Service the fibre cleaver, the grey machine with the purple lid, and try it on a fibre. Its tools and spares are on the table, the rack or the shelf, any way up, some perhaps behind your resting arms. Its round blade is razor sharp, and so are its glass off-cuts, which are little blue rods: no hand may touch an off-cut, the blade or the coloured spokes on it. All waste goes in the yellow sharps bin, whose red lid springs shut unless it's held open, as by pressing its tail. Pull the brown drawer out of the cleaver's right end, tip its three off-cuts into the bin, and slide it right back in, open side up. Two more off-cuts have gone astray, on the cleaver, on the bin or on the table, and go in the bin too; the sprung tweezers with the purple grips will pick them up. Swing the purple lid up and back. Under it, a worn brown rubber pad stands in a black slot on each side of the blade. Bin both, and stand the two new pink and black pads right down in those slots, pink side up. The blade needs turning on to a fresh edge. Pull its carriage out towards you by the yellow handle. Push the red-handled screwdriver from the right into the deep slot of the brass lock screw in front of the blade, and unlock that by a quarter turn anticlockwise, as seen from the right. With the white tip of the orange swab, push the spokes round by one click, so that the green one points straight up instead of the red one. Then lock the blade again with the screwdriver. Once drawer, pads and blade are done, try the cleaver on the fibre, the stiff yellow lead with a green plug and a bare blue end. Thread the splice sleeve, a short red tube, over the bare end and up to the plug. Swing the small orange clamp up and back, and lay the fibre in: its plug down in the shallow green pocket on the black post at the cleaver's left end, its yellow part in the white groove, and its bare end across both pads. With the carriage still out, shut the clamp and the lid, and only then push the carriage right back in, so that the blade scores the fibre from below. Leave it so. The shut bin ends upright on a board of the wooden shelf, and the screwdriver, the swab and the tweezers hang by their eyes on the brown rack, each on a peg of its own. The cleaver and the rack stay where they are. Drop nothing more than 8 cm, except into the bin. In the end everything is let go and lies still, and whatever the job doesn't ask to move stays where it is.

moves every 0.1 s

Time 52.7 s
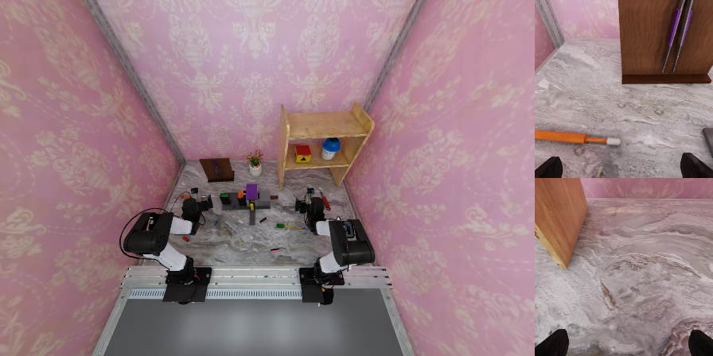C553 R552708370492547588600503507093 L402708376489538592599503511093

R499490504501500500500 L506494492500500500495
R498479509503501500500 L513489484500501500495
R498465515505501500500 L520482475500501499488
R497450522508502500500 L522478471500500499490
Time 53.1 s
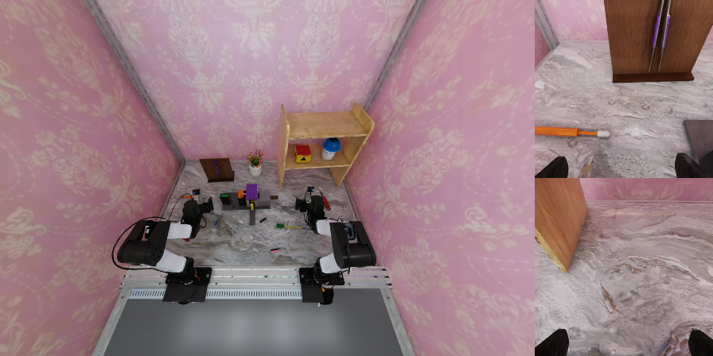C553 R552704372492547588600503507093 L407704371492537593600503507082

R496445523509502500500 L521481469499498499495
R496449521507502500500 L521488468496498499489
R497453519505502500500 L521494468494497499489
R497454519505502500500 L520496468493496500494
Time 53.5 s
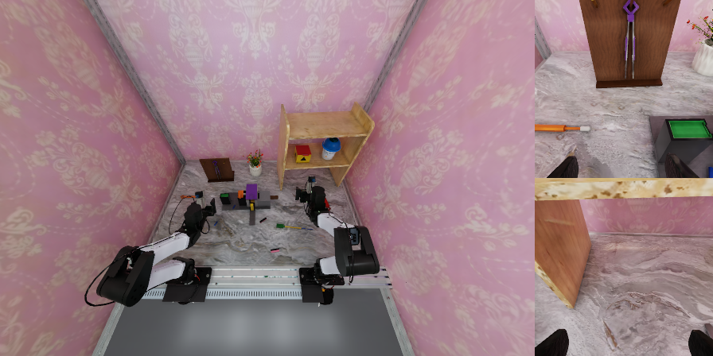C553 R552689379494540592600502506093 L418695362497534594600500503069

R496452518506502500500 L522498469493495500489
R496450518506502500500 L522499471494495501489
R497449518507502500500 L522497474495494501494
R497447519507503500500 L523492479497493501487
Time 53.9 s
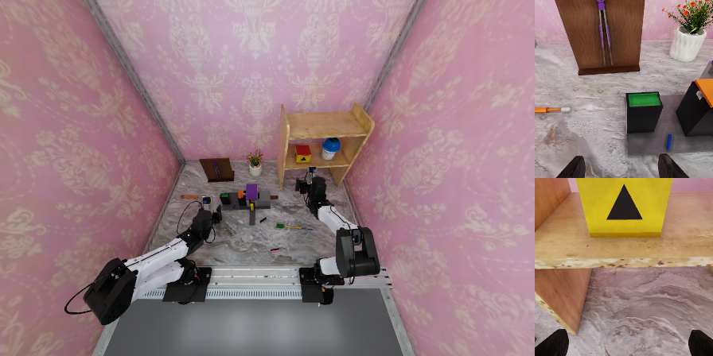C553 R551676385495534594600501505093 L429695352500539592600501500055

R497448519507503500500 L525487484499493500488
R496450519507502500500 L526486486499493499493
R496468521504502500500 L527490489499492500488
R496486523 L529493491500493500488
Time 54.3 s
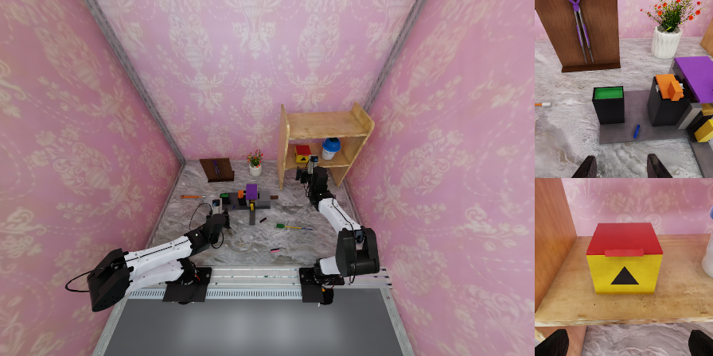C553 R550662392497527596600500503093 L442692347501541591600501498038

R495500525 L529495494500493500493
R496502517 L530496497501493499488
R497495510 L532495500502494499489
R497489504503500501500 L534496502502494498494
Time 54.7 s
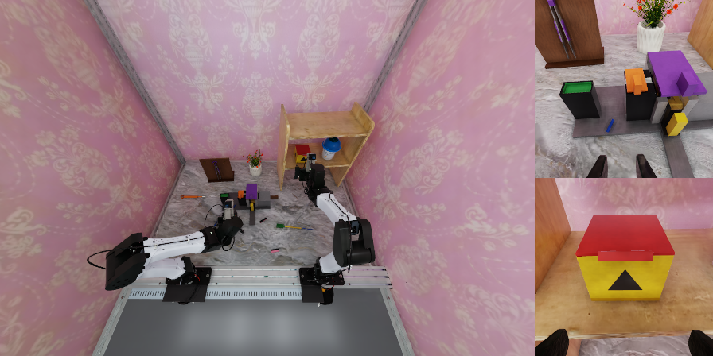C553 R550665396497531595600500503093 L455693345501542591600502498023

R497488504503500501500 L535498504502495498489
R497488504503500501500 L536500507502495498489
R497488504503500501500 L535501508502496499494
R497490503503500501500 L532503511502497499494
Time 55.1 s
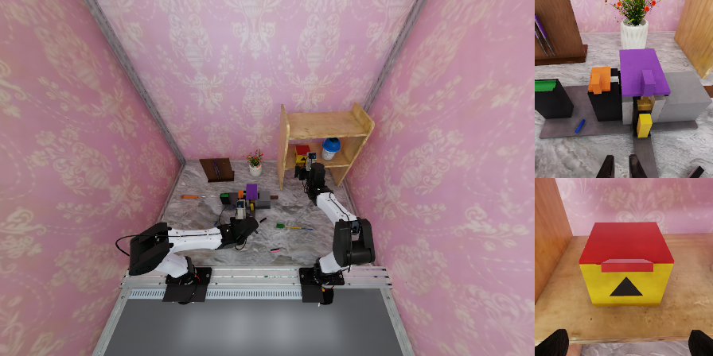C553 R550663397497529596600500503093 L469695346501543590600501499011

R498494502 L528503513502497500494
R500498501 L524502514503497500500
R501498501 L521500513503497499500
R501498501 L514497509503498498500
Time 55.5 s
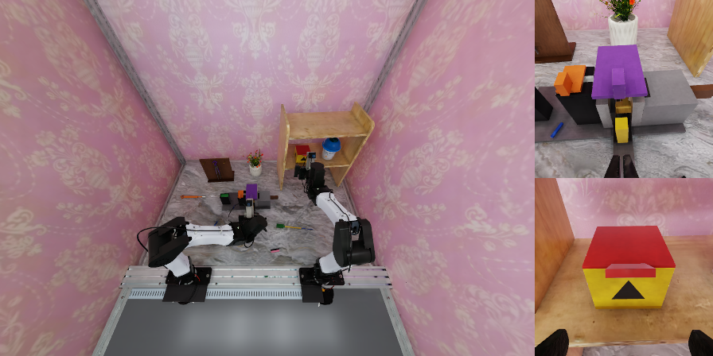C553 R549663397497529596600501503093 L476699349500543590600502499004

R501498501 L506495510503498498500
L500496512503497499500
L499497514503497500500
L498499514502498501500
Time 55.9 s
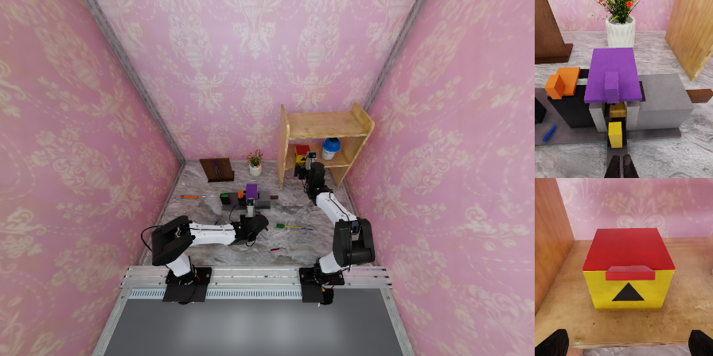C553 R549662397497528596600501503093 L477699351500542591600500500004

L498498515
L498498514
L499500513
L499500511
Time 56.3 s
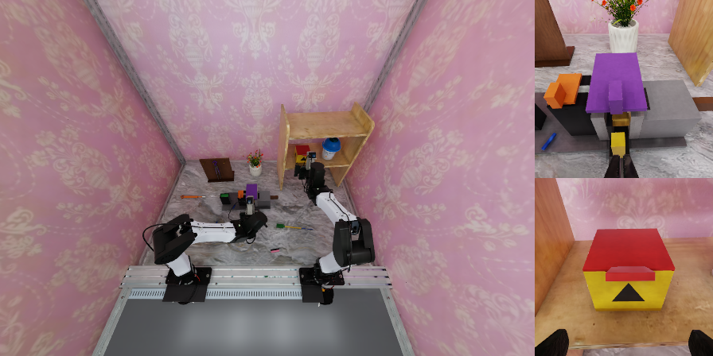C553 R549662397497528596600501503093 L477699354499541591600500501004

L500500508
L500499505
L500500504
L499500504
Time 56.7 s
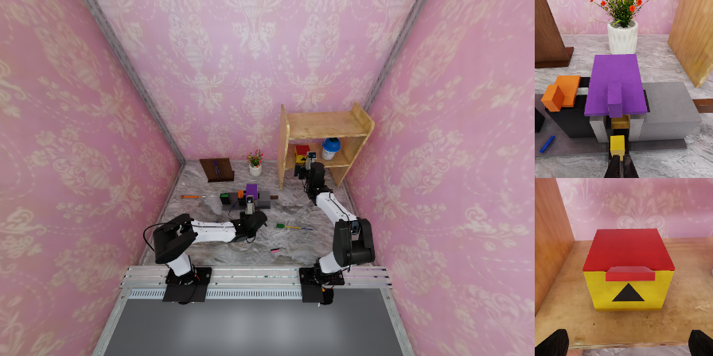C553 R549662397497528596600501503093 L477699355500541591600500500004

L499500504
L499500504
L500499503
L501497502
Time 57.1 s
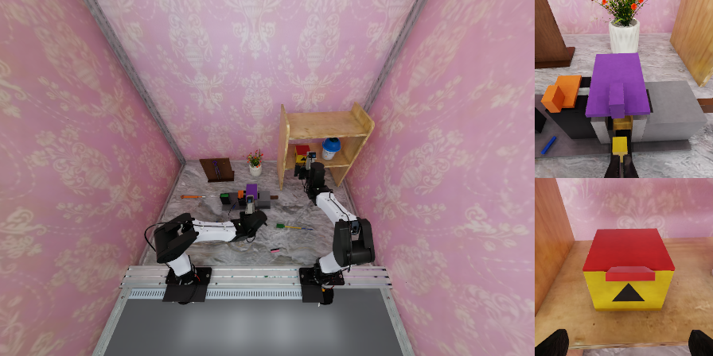C553 R549662397497528596600501503093 L477700356499541591600501501004

L501497501
L500498501
hold
hold
R502501509500499498500 L500502510501499499500
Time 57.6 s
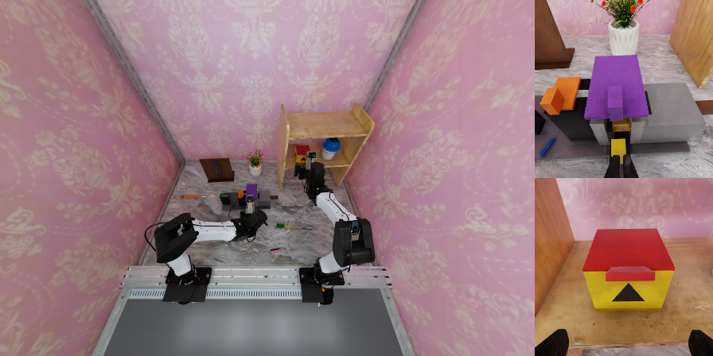C553 R549662397497528596600501503093 L477699356499541591600501501004

R504503518500498498500 L499505519
R503504525500498498500 L498508525
R503505526 L498509524
R501506525499498498500 L501508520
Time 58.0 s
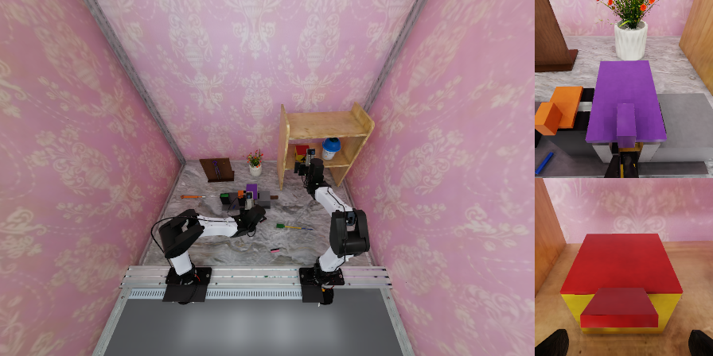C553 R550664405497529596600500503093 L474702363496541591600501504004

R499506524498498498500 L504507517
R500505523 L503503516499502501500
R500506522 L501498516497502502500
R501508513 L500480514499501501500
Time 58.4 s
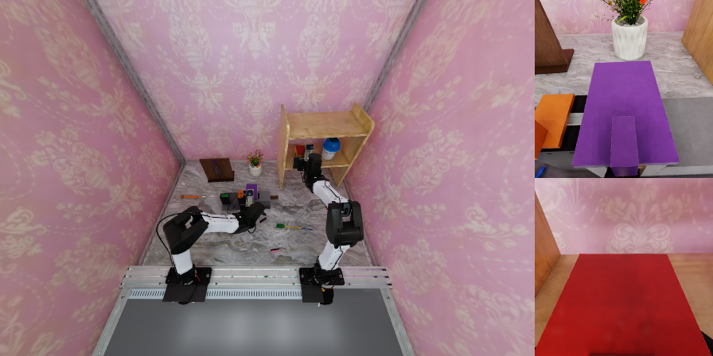C553 R550664414497528596600499503093 L475704368496543590600503502004

R501509505 L499465513500501499500
R502508499 L498461510
R499505499499499500500 L498454511502500497500
R497502499500500501500 L498452514503500497500
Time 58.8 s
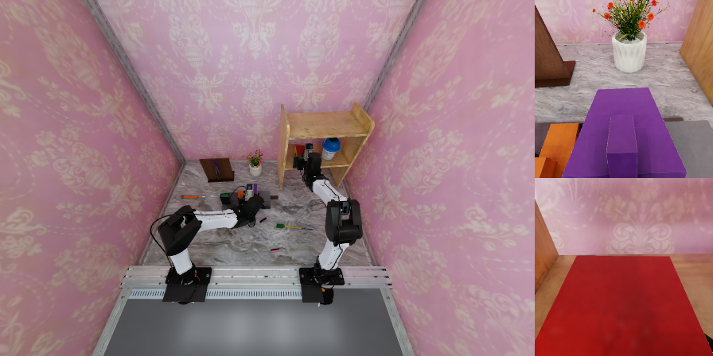C553 R550664414497528596600499504093 L475695372497543590600503502004

R497502499 L498462519501501499500
R497501499 L499471522499501501500
R498502499 L499475526
R499502499 L499477528
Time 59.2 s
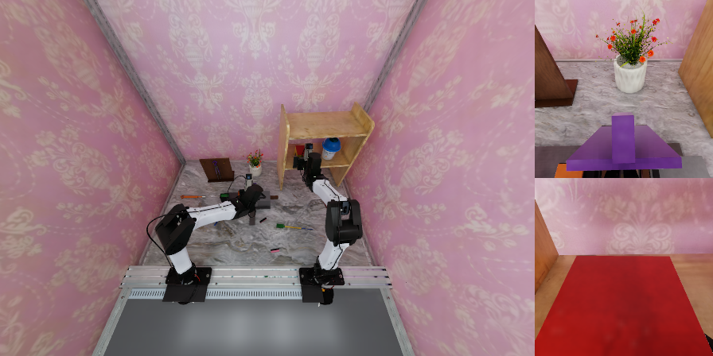C553 R550664414497528596600499504093 L475685380496542591600502503004

R499502499 L500487520
R499502499 L501495518499502501500
R499502499 L501499517498502501500
R499502499 L501499519
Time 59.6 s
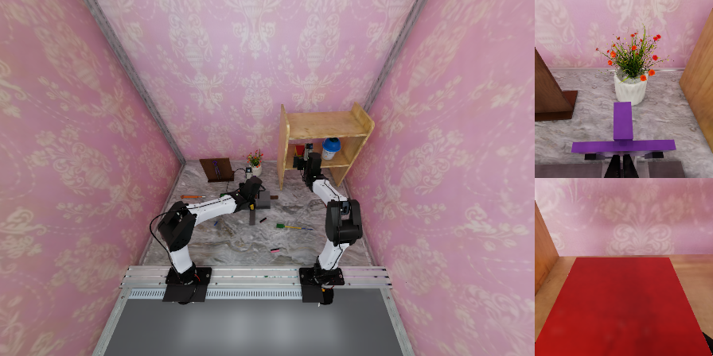C553 R550664415497528596600500503093 L475682387496542591600502503004

R499503499 L501499516
R499503499 L500500512
R499503499 L500501509
R499504499 L500501510500501500500
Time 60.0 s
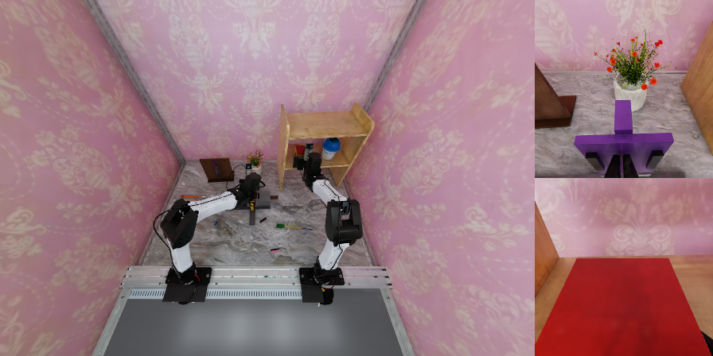C553 R550664415497527596600500503093 L474681391497542591600502503004

R499503499 L500500510
R499502499 L500500511
L501500508
L501500505
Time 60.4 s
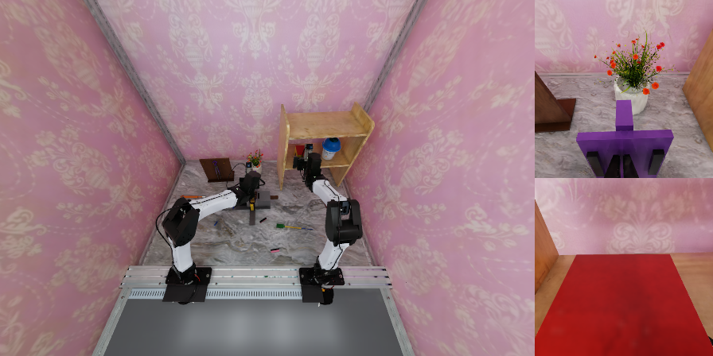C553 R550665414497528596600500503093 L474681393497542590600503503004

L502498504501500498500
L503496504502500497500
L503496504502500497500
L502496503502500497500
L502497503502500498500
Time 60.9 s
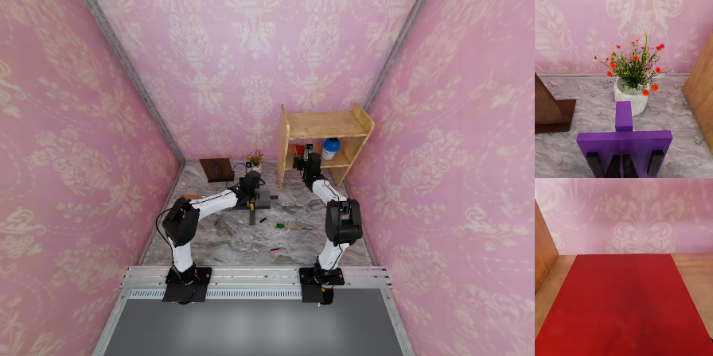C553 R550665414497528596600500503093 L474681394497542591600502503004

L502497503
L502497503
L502498503
L502498502
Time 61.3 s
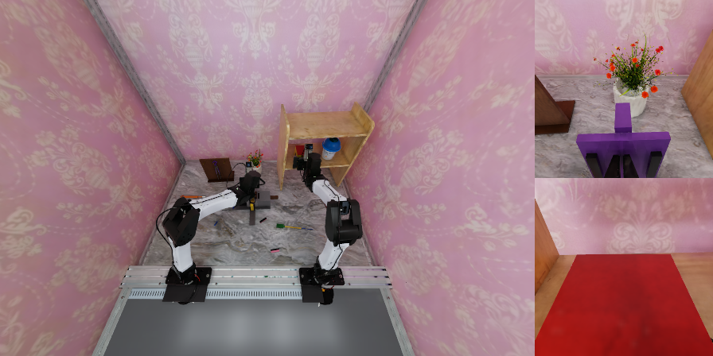C553 R550665414497528596600500503093 L474681394497541591600501503004

L501499502
hold
hold
R500500500500500500475 L499501485499499499500
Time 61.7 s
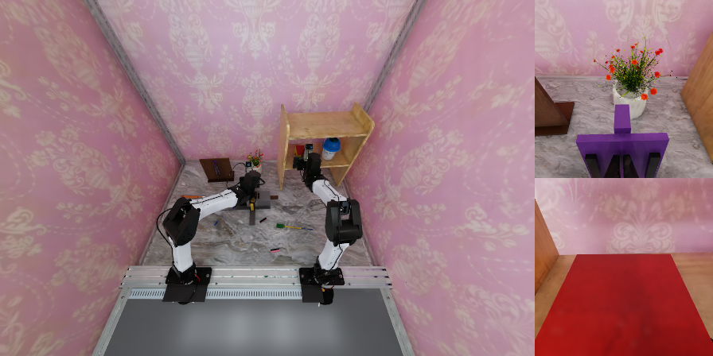C553 R550665414497528596600500503087 L475680394497541591600501503004

R500500500500500500475 L499502470498498499500
R500500500500500500486 L497503463498498499500
R501500500500500500492 L497507454494498500510
R501500500500500500492 L497508452491499500510
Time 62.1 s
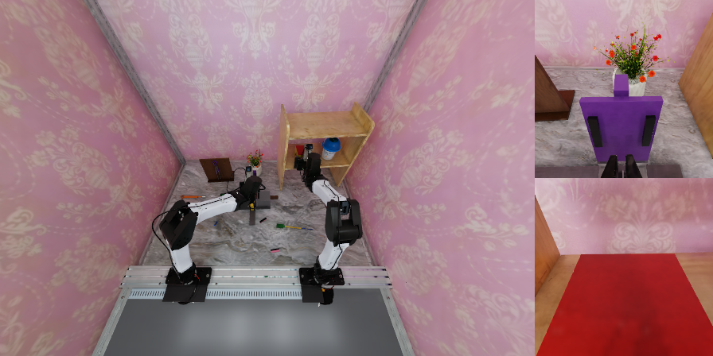C553 R549665414497528596600500504076 L475683386497543590600499503010

R501500500500500500492 L495512453489498500506
L495520451486499501507
L495525449483499501507
L495526451483500502500
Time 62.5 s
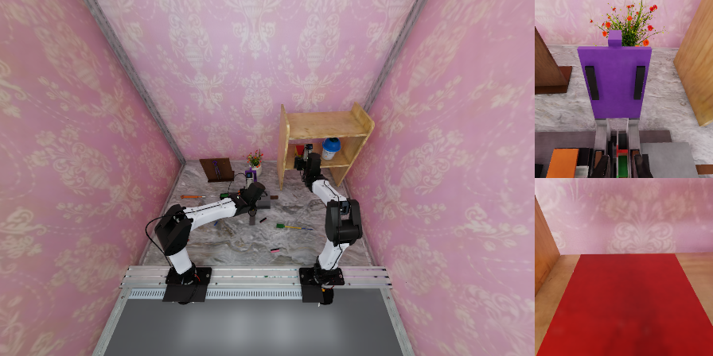C553 R549665414497528596600500504076 L477686375499553585600498503019

L495527449482500502507
L495528447482500501507
L494526449483500502500
L493527450483500502512
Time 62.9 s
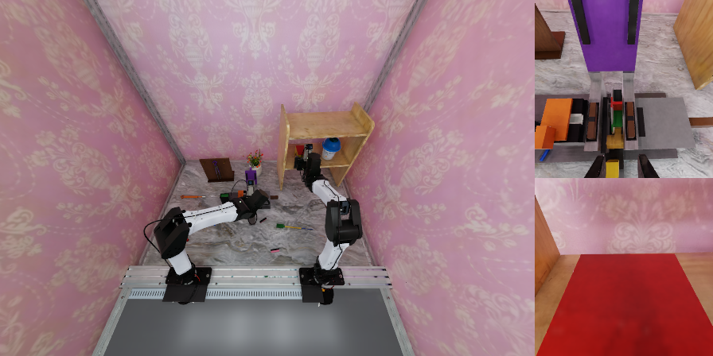C553 R549665414497528596600500504076 L479693363500564577600498502029

L491525455483499502512
L489524458484499502506
L489521462486499502500
L488516469489500503500
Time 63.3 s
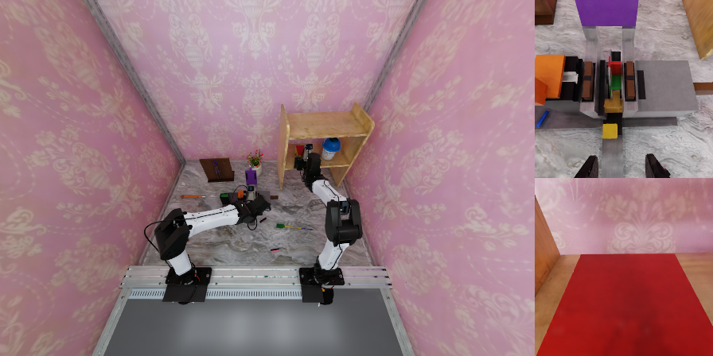C553 R549665414497528596600500504076 L479699355500573568600498503038

L488513480492500503500
L487511489495500503500
L487511493496499503500
L488511495497500503500
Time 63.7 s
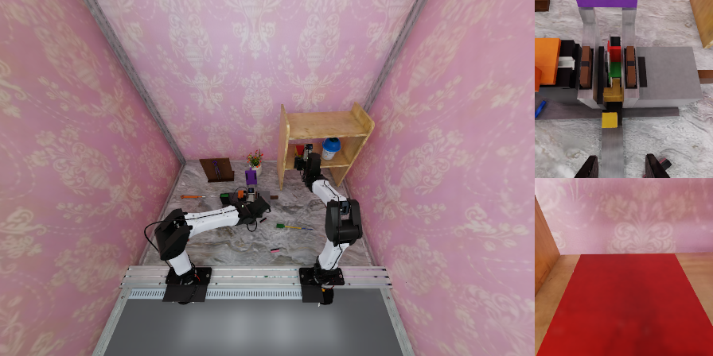C553 R549665414497528596600500504076 L479701353501575566600497502038

L488511498497500503500
L489513499497500504500
L489514499497500505500
L490515496497501505500
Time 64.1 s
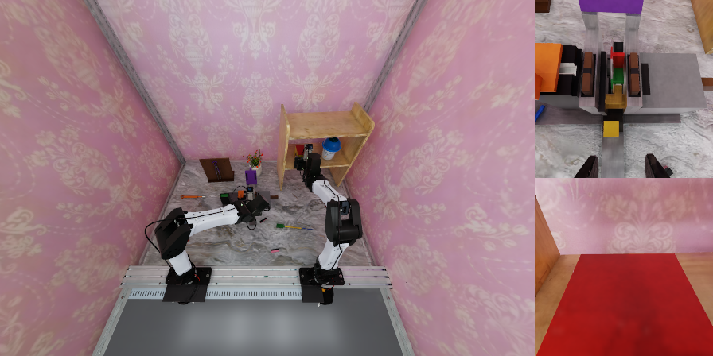C553 R549665414497528596600500504076 L478701356501575566600496504038

L491513494497501505500
L491511493497501505500
L490511492497501505500
L490511492497501505500
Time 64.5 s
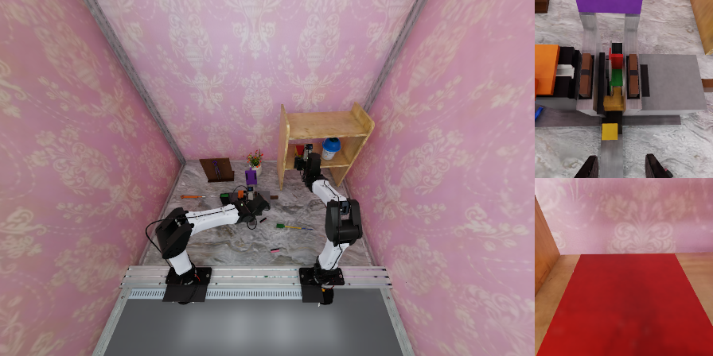C553 R549665414497528596600500504076 L478702356501575566600496503038

L490512491497500505500
L491509492497500505500
L493505494498500504500
L495503496498500503500
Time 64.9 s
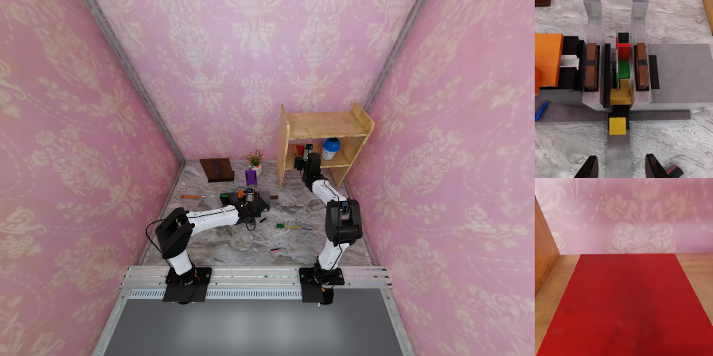C553 R549665414496528596600500504076 L476704355499576565600499503038

L497502497
L498501498
hold
hold
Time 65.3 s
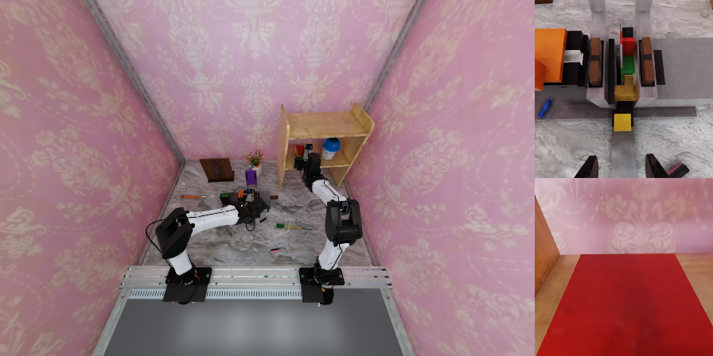C553 R549665414496528596600500504076 L476705354498577564600501503038

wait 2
R500489496 L502503508501500499500
R501480493 L503507514502501498500
R501479492 L504508514
R501482487499500500490 L503510517
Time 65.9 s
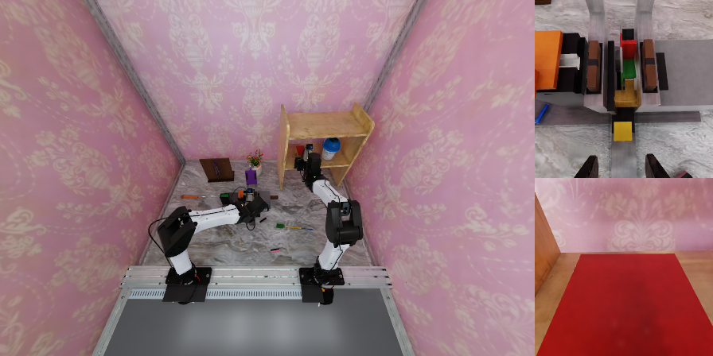C553 R549665413497530595600500504076 L475707356497577564600501503038

R501484485499500500490 L503511516
R501484486 L503510513
R501482486 L502510511
R501480487 L502509509500501498500
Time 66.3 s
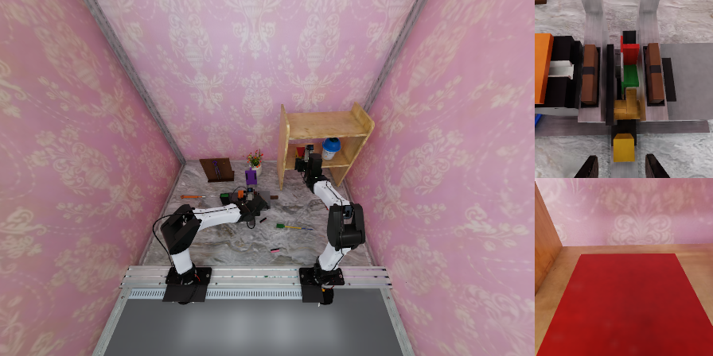C553 R550664410497533594600500503076 L475710359497577564600501503038

R501478488503500500490 L502508509
R501478489504500500490 L501508508500500499500
R501478493505500500490 L502505507
R500478495505500500490 L503503505
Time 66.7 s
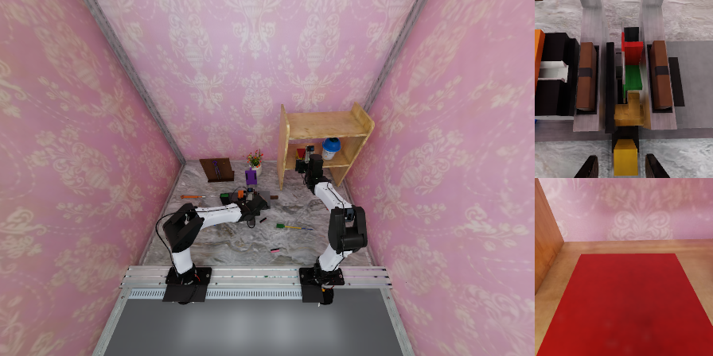C553 R550664407497534594600500503076 L475712361497577564600502503038

R500477500506500500490 L503500505
R500476503507500501490 L503499505
R500475506507500501490 L503498505
R499475506507500501490 L503499505
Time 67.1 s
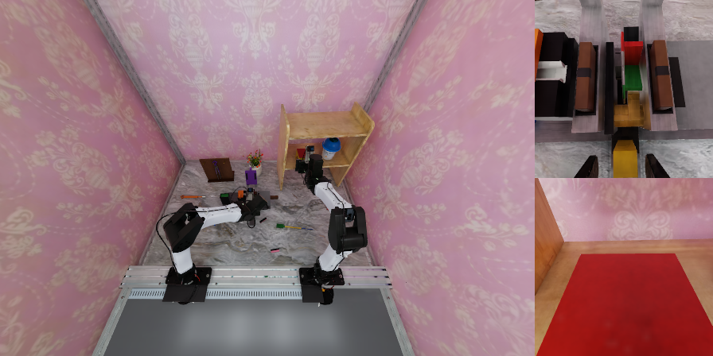C553 R550664407497534594600500503076 L475712361497577564600502503038

R499475506507500500490 L503499504
R499475506507500500490 L502499503
R499475506507500500490 L502499501
R499475506507500501490 L502499501
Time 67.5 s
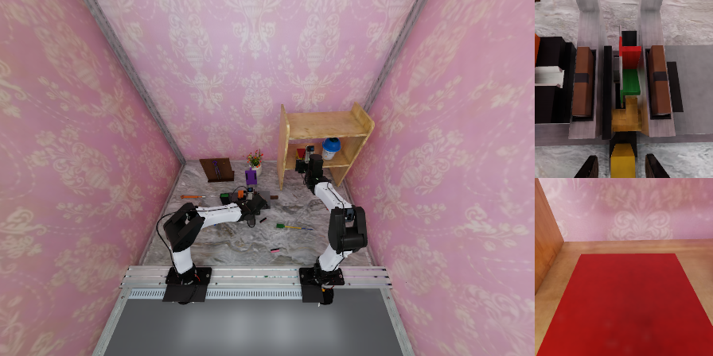C553 R550664407497534594600500503076 L475712362498577564600501503038

R500475506507500501490
R500475506507500501490
R499476506508500501490
R499477505508500501490
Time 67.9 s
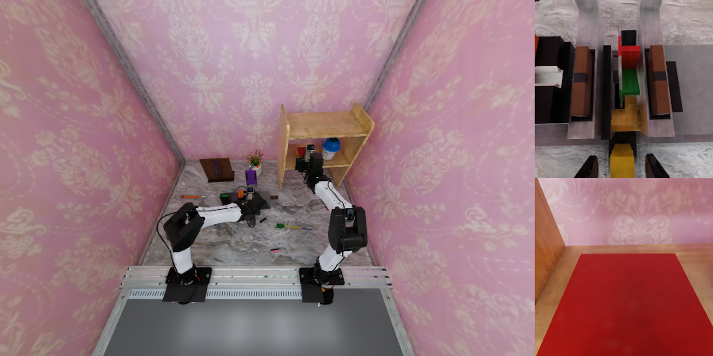C553 R550662408497533594600500503076 L475712362498577564600500503038

R499483504507500500490
R500487503505500500490
R500490502504500500490
R500492501503500500490
